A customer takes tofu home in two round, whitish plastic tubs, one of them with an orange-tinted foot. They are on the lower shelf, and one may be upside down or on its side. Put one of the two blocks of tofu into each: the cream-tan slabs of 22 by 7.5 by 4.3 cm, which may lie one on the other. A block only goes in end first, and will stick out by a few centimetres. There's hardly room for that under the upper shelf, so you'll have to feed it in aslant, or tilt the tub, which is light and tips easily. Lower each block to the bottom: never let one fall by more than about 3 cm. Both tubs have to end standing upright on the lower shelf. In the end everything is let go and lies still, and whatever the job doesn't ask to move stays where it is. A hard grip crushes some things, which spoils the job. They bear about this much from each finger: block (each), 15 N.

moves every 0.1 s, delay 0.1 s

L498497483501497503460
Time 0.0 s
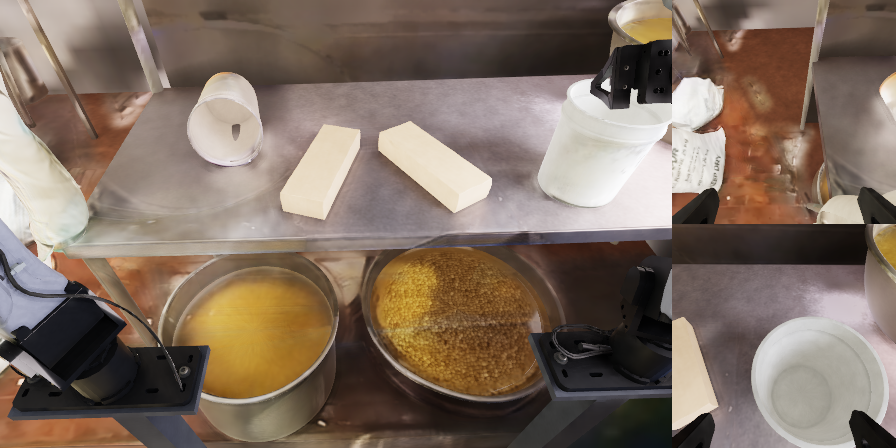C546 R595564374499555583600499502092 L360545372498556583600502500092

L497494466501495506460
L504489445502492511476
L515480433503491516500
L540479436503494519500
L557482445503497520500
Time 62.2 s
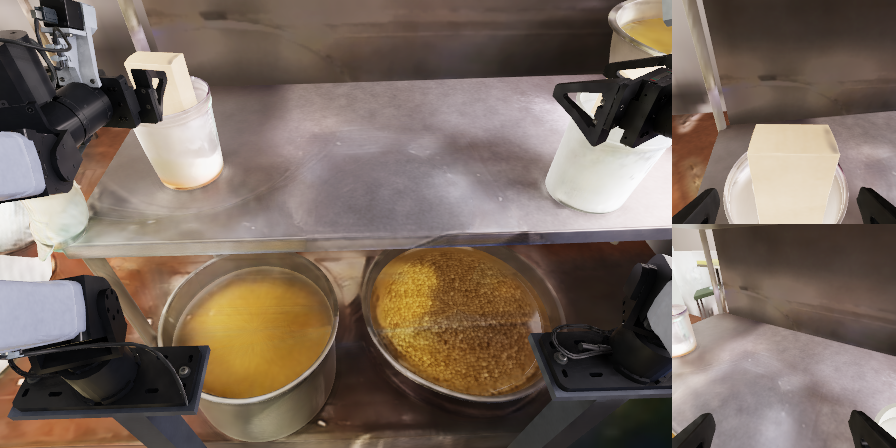C546 R572556362449508586586501551091 L426563388515508599599500485091

done
